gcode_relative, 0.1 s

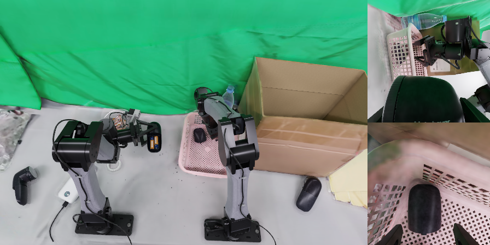R 398 -192 48, 10 -41 -91, -95 -31 4, 65. L 337 83 125, 28 -96 -2, -11 -6 99, 76. Camera -109 -40 877, 55 0 -84, 4 -100 2

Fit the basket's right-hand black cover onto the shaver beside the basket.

T1 G91 G1 X0.1 Y-1.9 Z-3.7 A0.0 B0.0 C0.0 S65.8
T2 G91 G1 X0.0 Y0.0 Z0.0 A0.0 B0.0 C0.0 S35.8
